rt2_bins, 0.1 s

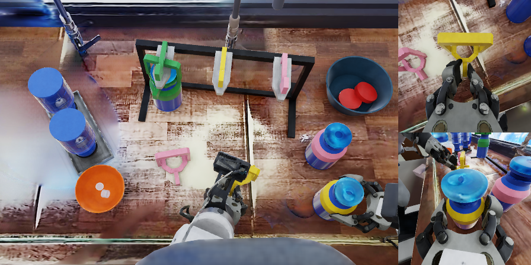R 353 -282 76, 35 92 -17, 93 -36 0, 83. L 375 -55 55, 65 -28 -71, -39 -92 0, 10. Camera 166 20 893, 38 0 -92, 0 -100 0

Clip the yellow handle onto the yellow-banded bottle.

0 128 128 128 128 128 128 98 123 120 134 128 128 115 255
